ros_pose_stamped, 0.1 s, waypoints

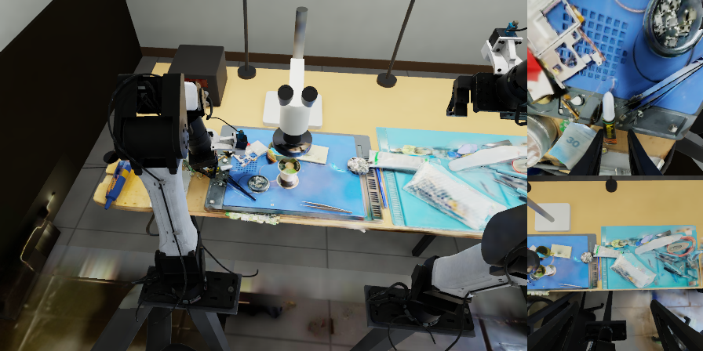R 270 -288 305, 47 -1 -88, -1 -100 1, 95. L 312 253 19, 0 -16 -99, -97 -24 4, 33. Camera -236 63 722, 61 5 -79, 9 -100 0
right_pose: {position: {x: 0.2704, y: -0.2882, z: 0.3051}, orientation: {x: 0.970, y: -0.002, z: 0.244, w: 0.004}}
right_gripper: {position: 0.0946}
left_pose: {position: {x: 0.3121, y: 0.2529, z: 0.0189}, orientation: {x: 0.787, y: -0.611, z: 0.048, w: 0.062}}
left_gripper: {position: 0.0327}

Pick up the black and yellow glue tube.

left_pose: {position: {x: 0.3211, y: 0.2560, z: 0.0156}, orientation: {x: 0.789, y: -0.610, z: 0.062, w: 0.050}}
left_gripper: {position: 0.0319}
